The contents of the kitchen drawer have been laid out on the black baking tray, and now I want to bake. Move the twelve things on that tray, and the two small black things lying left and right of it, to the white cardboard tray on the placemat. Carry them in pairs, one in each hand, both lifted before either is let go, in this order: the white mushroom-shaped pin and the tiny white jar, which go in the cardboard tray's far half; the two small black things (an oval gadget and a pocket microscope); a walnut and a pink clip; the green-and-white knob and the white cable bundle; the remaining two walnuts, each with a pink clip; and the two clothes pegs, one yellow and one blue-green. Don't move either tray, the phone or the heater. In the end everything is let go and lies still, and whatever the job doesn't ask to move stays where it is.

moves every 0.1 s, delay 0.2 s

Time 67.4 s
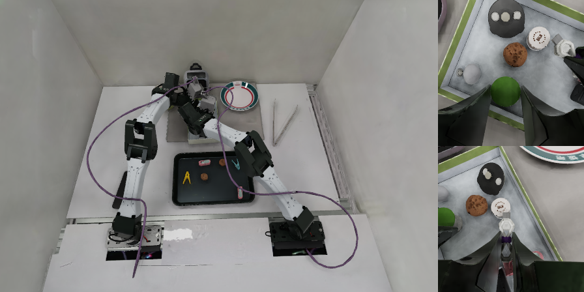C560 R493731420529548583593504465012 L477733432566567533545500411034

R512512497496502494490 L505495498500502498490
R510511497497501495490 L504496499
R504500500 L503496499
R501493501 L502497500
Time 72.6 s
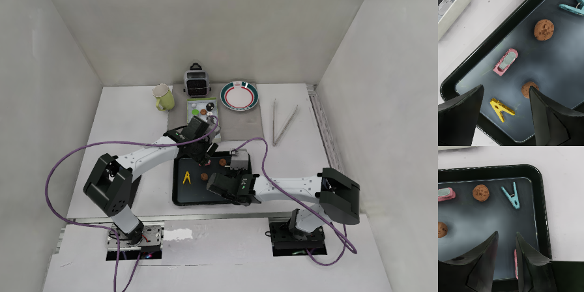C560 R521717344505552585600497496022 L488720362535586538576498435055

R510509481502501502500 L495502485502485501500
R510511480 L495504484501485502500
R507507484 L496501489502488501500
R505505491502501503500 L495502495502488501500
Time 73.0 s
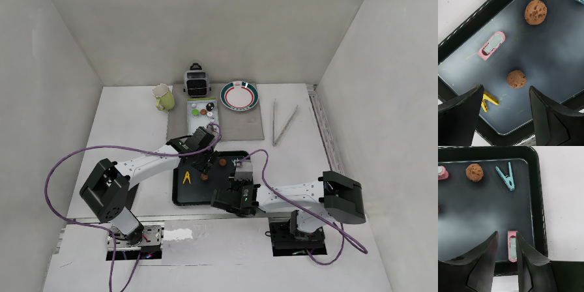C560 R525721334503552585600497499022 L489723352529587539582499443055

R504506495502501502500 L493503499503489501500
R503507496 L493504500503489501500
R500505497 L495504500503490501500
R498505497502499502500 L497503501504491500500
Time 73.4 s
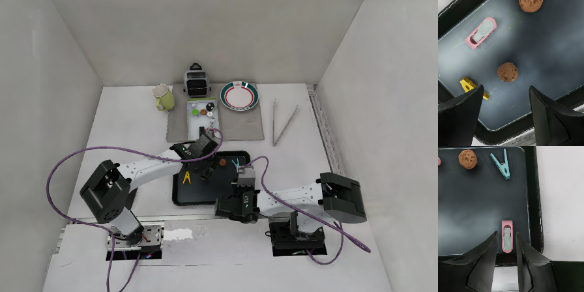C560 R527724331502552585600497499022 L490725348526589539584499446055

R498506497 L498503503504492500500
R498507497 L497504503504492500500
R496506497 L498503505504492500500
R496504498 L499502506504493500500
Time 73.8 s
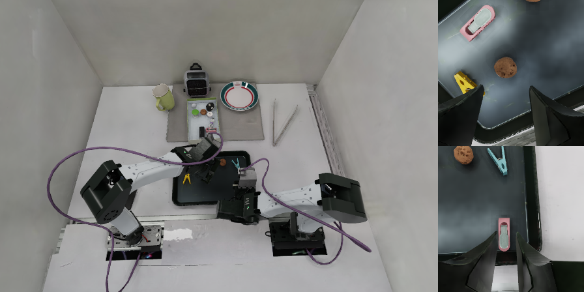C560 R528726330502552585600497499022 L489728346523590538586499449055

R497502498 L499500508505493500500
R497501499 L498500509505494500500
R498501499 L497500509505494500500
R498501499 L497500508504495500500
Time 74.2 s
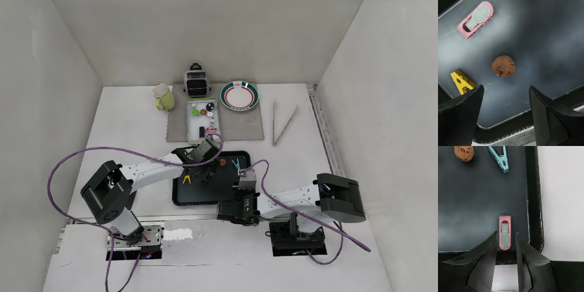C560 R528727329501552585600498500022 L489729345523590538587499451055

R498500499 L497500508504495500500
L498499508504495500500
L499499506503497500500
L499499503
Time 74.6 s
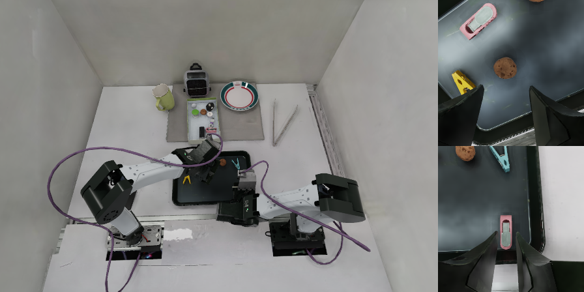C560 R527727329501552586600498500022 L489729346522589540588500453055

hold
hold
hold
hold
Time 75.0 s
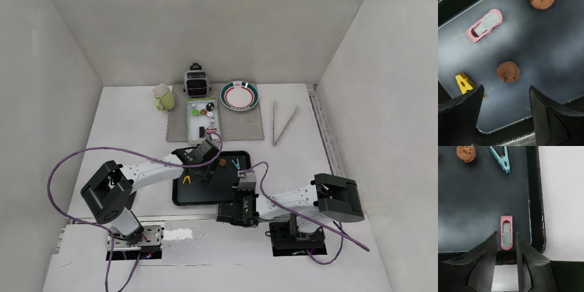C560 R527727329501551586600499499022 L489729347521588543589501455055

hold
R499501500500499500525 L500500500
R499501500500500500525 L500501500
R499508502500499500518 L501508501
R500514504 L502514502
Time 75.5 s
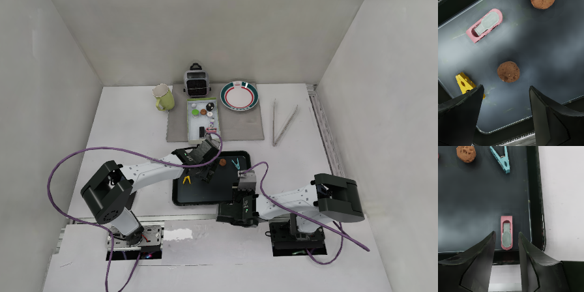C560 R527727329501551586600499499028 L489729347520588543589501455055

R500517505 L503518503
R501517505 L504518503
R499513505 L504515504
R499511505 L504512504
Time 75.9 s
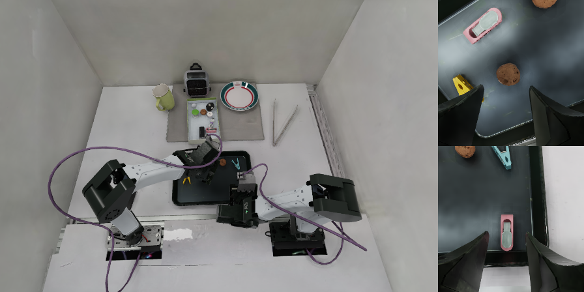C560 R527731329500550586600498501046 L489732347520588543589501455055

R500510505 L504511504
R501510505 L503512504
R502511505 L502513503
R502509504 L501510503
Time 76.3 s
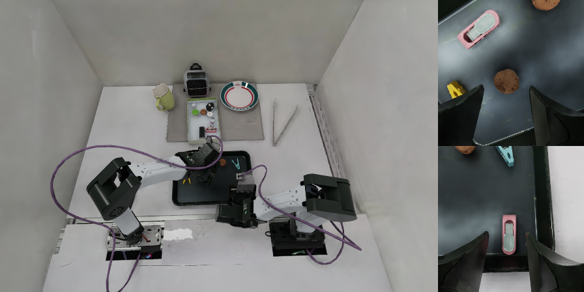C560 R526734330499550587600499501046 L489735348521588543589501455055

R501506503 L501507502
R501503502 L501504502
R502502502 L501503502
R503502502 L500504501
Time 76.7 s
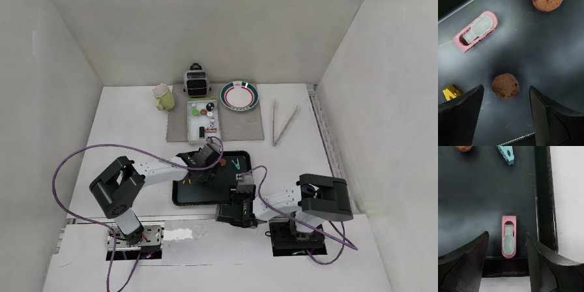C560 R526736330499550587600500501046 L490737348521588543589501455055

R503502502 L499504501
R503502502 L499504501
R502502500 L499502501
R501502499
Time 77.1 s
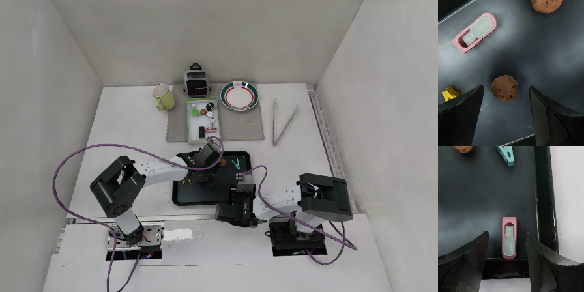C560 R526736331500550587600499501046 L490738348521588543589501455055

hold
hold
hold
hold
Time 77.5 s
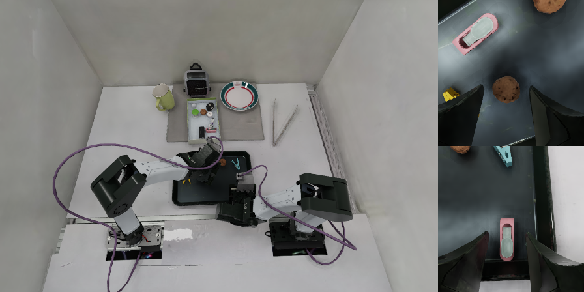C560 R527736331500550587600499501046 L490738348521588543589501455055

R500501499499499500460 L500500500500500500460
R500501499499499500460 L500500500500499500460
R499501499499499500466 L500500500500499500470
R499500499499500501484 L500500500500499500484
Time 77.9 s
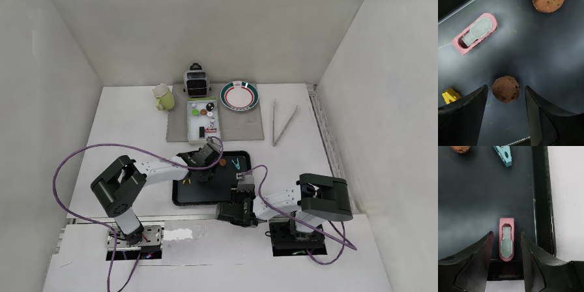C560 R527736331500550587600498501025 L490738348521588543589501455038

R499500499499500501484 L500500500500499500484
R499500499499500501484 L500500500500499500484
R499486499 L500485500
R499471500 L500470501
R497459507499496501490 L496460506500506500490
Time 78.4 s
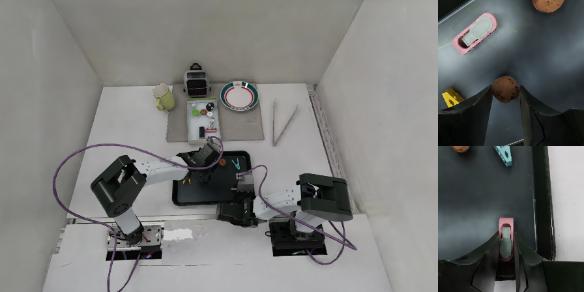C560 R527736331500550587600498501017 L490738348521588543589501455031

R494452516500492501490 L494451513501513499490
R493461529501488499490 L493457515502515498490
R491471537502483497490 L494468510501514499490
R486484542502480496490 L496480504500514500490
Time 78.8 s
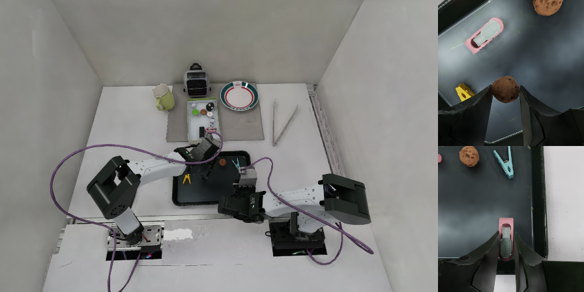C560 R527726333496552586600502504017 L488731351522588541588501452031

R484492543502477496490 L498485503500513500490
R478491544502475499490 L498483506501512499490
R474489546503474501490 L499482509502511498490
R471489546503473502490 L500482510502511498490
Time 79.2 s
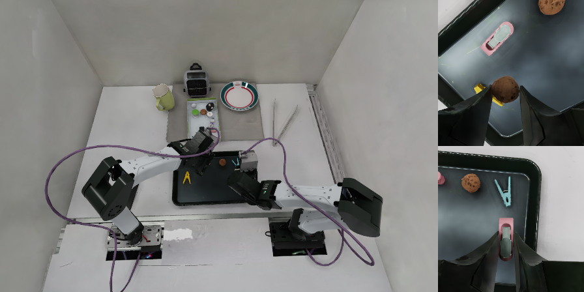C560 R528723346488553584599498515017 L485728353524589538582502443031

R469489546504473503490 L500482510502511497490
R465484547505473504490 L500482510502511497490
R461476551506473507490 L500484510501511497490
R458472552507473508490 L500485510501511498490
